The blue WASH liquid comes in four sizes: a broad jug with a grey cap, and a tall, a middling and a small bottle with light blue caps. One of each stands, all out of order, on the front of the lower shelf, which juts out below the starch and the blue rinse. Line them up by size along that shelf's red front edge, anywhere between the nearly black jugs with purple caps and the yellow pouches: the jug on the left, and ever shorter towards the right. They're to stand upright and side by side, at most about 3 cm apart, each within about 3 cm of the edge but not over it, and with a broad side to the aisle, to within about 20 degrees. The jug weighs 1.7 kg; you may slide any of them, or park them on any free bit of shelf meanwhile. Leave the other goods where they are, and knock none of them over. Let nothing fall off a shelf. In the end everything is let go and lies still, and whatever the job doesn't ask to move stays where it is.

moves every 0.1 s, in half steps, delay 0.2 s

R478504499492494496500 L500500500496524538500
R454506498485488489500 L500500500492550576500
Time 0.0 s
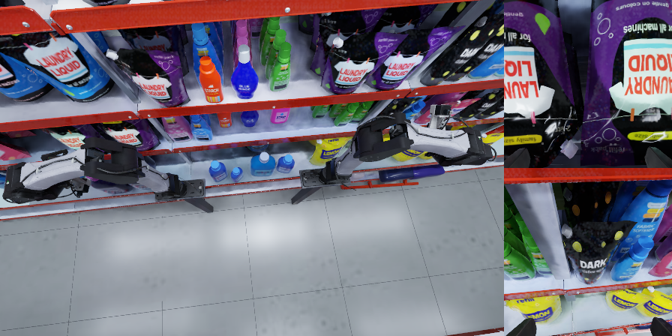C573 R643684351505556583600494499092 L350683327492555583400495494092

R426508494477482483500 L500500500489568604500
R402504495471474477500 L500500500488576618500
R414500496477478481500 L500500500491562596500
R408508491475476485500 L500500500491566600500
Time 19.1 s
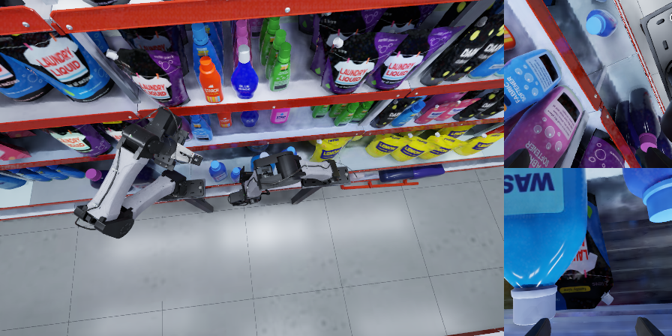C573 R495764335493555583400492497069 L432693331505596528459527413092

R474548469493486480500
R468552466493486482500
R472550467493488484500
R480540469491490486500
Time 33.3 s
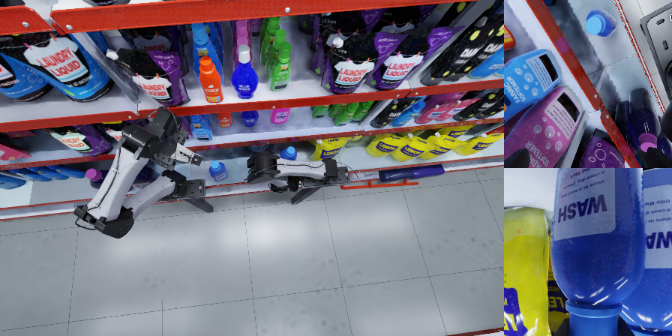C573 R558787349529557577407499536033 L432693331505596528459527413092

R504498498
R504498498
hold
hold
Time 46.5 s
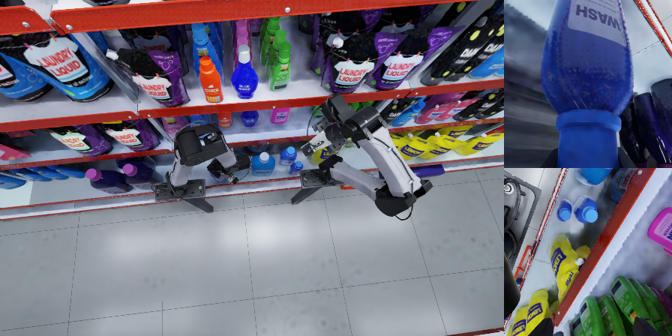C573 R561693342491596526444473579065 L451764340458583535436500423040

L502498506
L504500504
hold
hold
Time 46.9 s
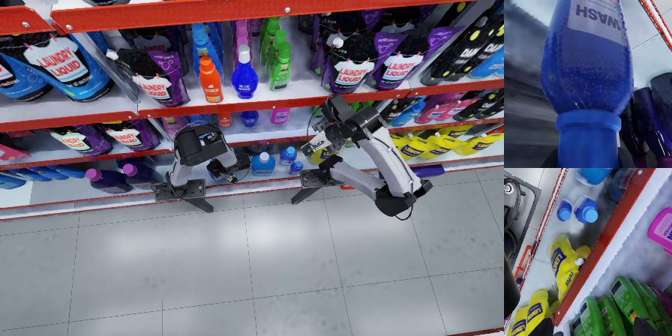C573 R561693342491596526444473579065 L450763341456582536436499423040

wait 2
L482502499
L468502498498502498490
L462504496
L464506498498506498490
L476510501500508498490
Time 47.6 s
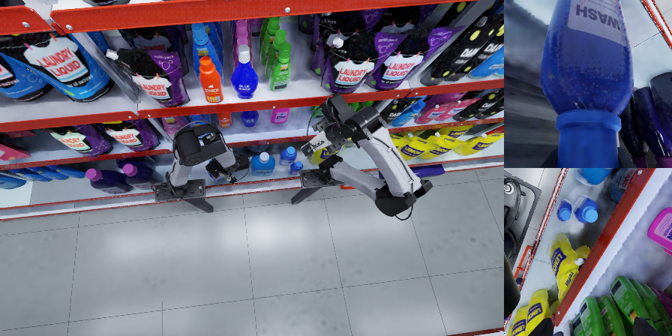C573 R561693342491596526444473579065 L448762340455582537436499423040

L486512503500508494490
L492512506502506492490
L496516508502504492490
L498520508502504494490
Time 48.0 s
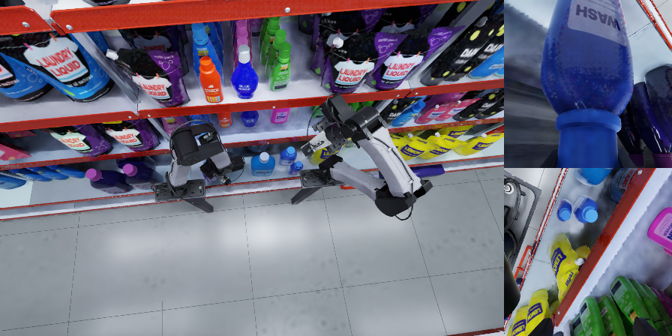C573 R561693342491596526444473579065 L443763339454581536435497424040

L500524506500504494490
L498522504
L492520502
L488518499
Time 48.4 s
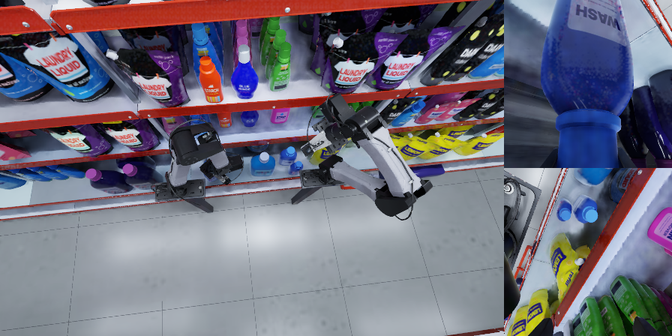C573 R561693342491596526444473579065 L443764340457582538434501425040

L484516497
L486516495
L486516497
L490512498
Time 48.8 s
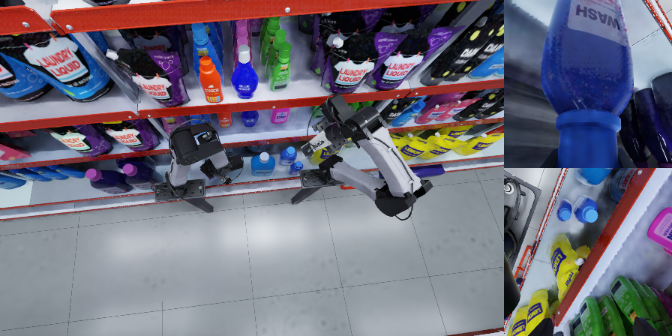C573 R561693342491596526444473579065 L444764340458583538434502425040

L496508500
L502504500
L504502502
hold
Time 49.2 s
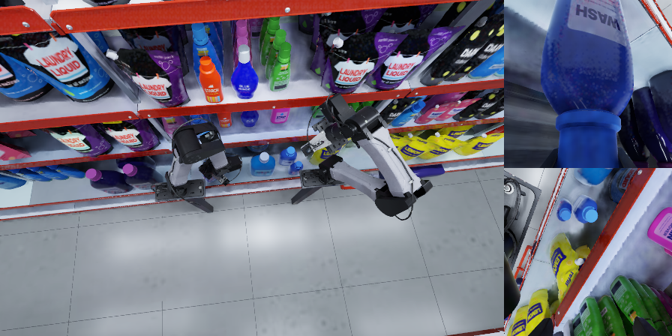C573 R561693342491596526444473579065 L442766340457582537433499425040

hold
L496500498
L496500498
L496500498
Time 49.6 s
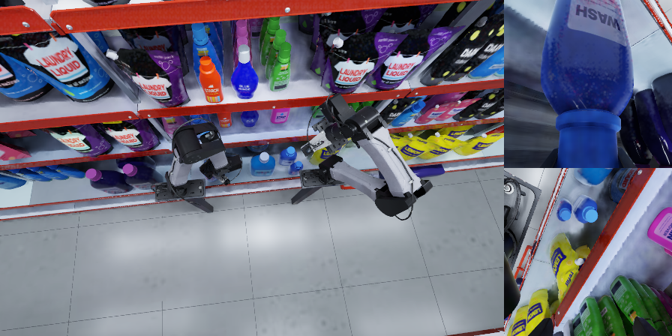C573 R561693342491596526444473579065 L442766340458583538433501426040

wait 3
L498504498
L498508498
L502510496498498500526
L506510496498498496526
L514484497500498494531
L519464489498498494509
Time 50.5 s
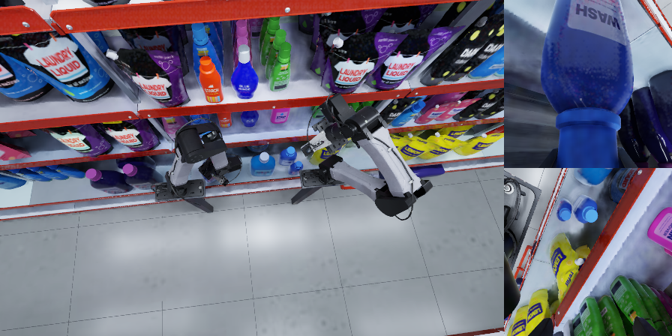C573 R561693342491596526444473579065 L441767340456582538433499426053

L529438483496498494505
L537420480496498492500
L563434477490508492500
L579454474484514493500
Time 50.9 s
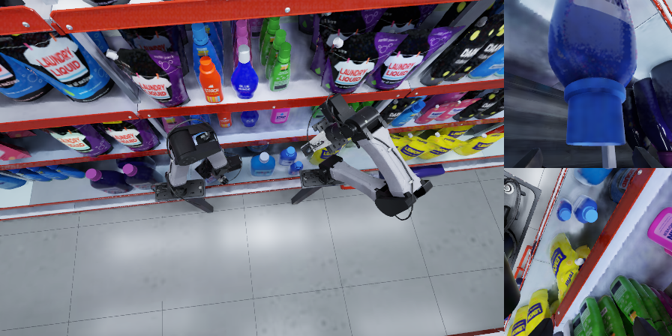C573 R561693342491596526444473579065 L441760341456580541432500427072

L577476472482516495500
L585490474480520493500
L591500474478526493500
L597508477478528495500
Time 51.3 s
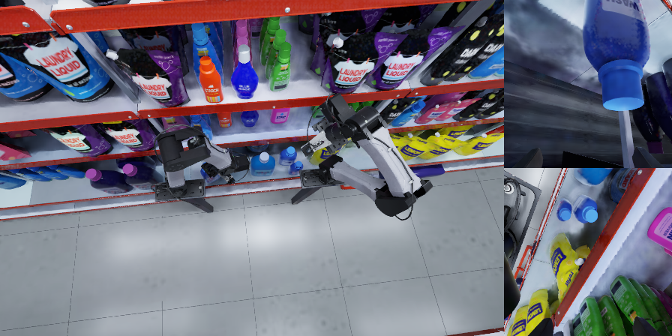C573 R561693342491596526444473579065 L452752341460580545426501433072

L603510479478532495505
L603508481478534495505
L605506483480534495500
L607508483480536495500
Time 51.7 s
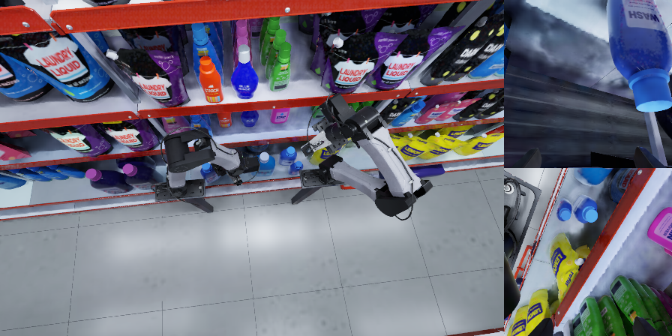C573 R561693342491596526444473579065 L465751342467581548417500444075

L609510481482538495500
L607510481482538495500
L613510482482538493500
L619510484484538491500
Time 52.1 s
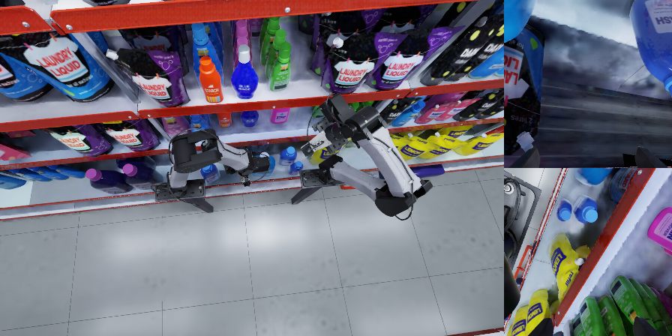C573 R561693342491596526444473579065 L478750343475582551409498459077

L621510484484538491500
L619512482486540491500
L613512480487538489500
L603512479487534487500
